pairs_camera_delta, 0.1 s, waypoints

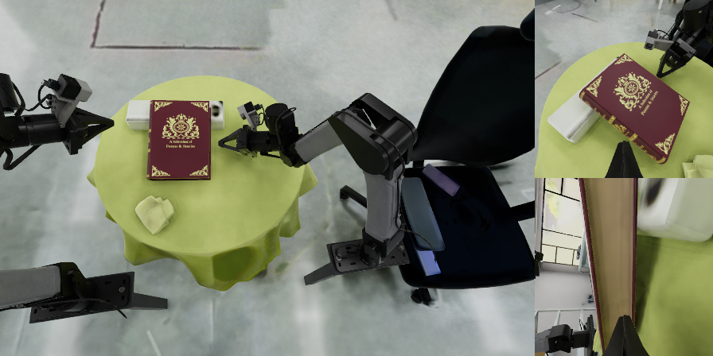R -126 -100 780, -97 0 24, 24 17 96, 0. L -358 -123 616, 65 -25 72, 62 72 -31, 0. Camera 719, 9 -44 -90

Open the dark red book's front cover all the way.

R: position x=-3 y=-22 z=+5 rotation rx=+1.4 ry=+4.1 rz=+4.1 | L: rotation rx=+0.6 ry=-0.2 rz=+0.1
